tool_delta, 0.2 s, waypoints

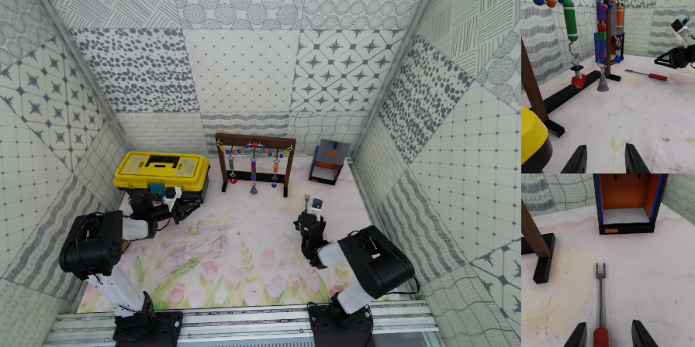R 218 798 461, 21 38 90, 97 4 -25, 35. L -239 737 466, 90 9 42, 43 -1 -90, 31. Camera 876, 1 77 64, 100 -2 0

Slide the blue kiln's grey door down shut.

R552507520500500495501 L500500500500500500501
